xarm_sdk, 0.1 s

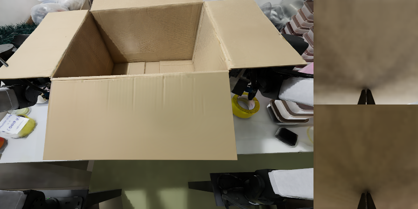R 354 -209 246, 28 96 -3, 20 -3 98, 0. L 390 183 235, 25 -97 -4, -24 -2 -97, 0. Camera 45 -21 542, 51 -4 -86, -8 -100 -1
right.set_servo_cartesian([353.5, -209.4, 246.0, 91.6, -11.8, 163.5])
right.set_gripper_position(0)
left.set_servo_cartesian([390.1, 182.9, 234.9, -92.3, -13.5, -164.8])
left.set_gripper_position(0)

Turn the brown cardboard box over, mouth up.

right.set_servo_cartesian([339.2, -186.2, 234.1, 91.5, -14.5, 169.0])
left.set_servo_cartesian([362.8, 158.5, 230.8, -92.1, -15.2, -172.5])
